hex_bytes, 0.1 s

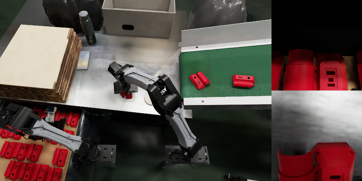R -51 873 462, 0 99 16, 100 -1 8, 88. L -476 1002 328, 9 72 69, 99 -2 -11, 75. Camera 889, 1 88 47, 100 -1 0

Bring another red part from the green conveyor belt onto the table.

8028387407F27F67E811F82B7F97D6800800800330
